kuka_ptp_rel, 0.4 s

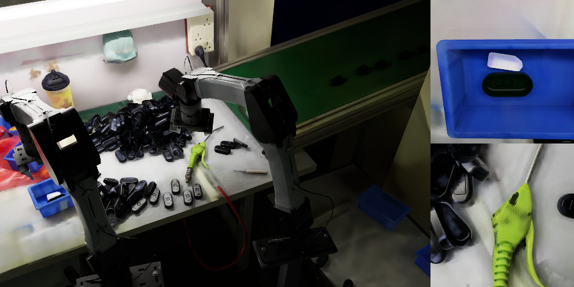R joints 33 109 94 -58 15 50, 384 -37 130, 37 -8 -92, -32 -95 -5, 78. L joints 28 100 86 -69 0 8, 310 391 136, 11 5 -99, 34 -94 -1, 69. Camera -576 127 935, 73 -18 -66, -24 -97 0

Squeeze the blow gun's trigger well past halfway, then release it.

END
